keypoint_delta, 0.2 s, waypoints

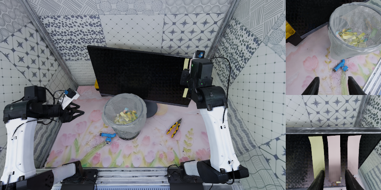R 224 411 471, 18 38 91, 98 0 -20, 34. L -332 544 350, 54 69 48, 67 -1 -74, 45. Camera 888, -1 77 63, 100 2 0

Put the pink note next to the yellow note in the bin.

R500500500505500499495500501 L500500500503499497497500503
